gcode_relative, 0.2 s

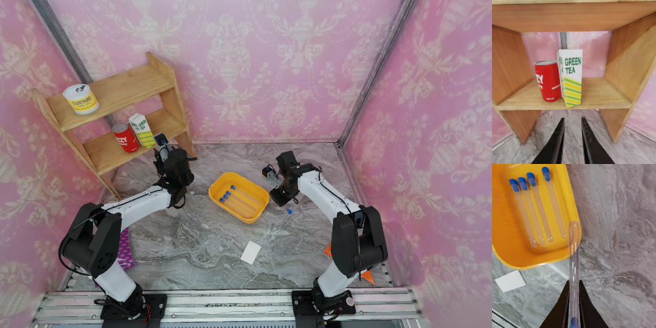R 334 -185 109, 22 20 -95, 63 -78 -2, 12. L 457 254 269, 76 65 -2, 65 -76 -1, 23. Camera -115 -55 870, 64 -1 -77, -2 -100 0

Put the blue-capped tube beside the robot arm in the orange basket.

T1 G91 G1 X21.9 Y47.2 Z-1.1 A1.0 B-1.4 C5.7 S0.2
T2 G91 G1 X0.0 Y0.0 Z0.0 A0.0 B0.0 C0.0 S22.7
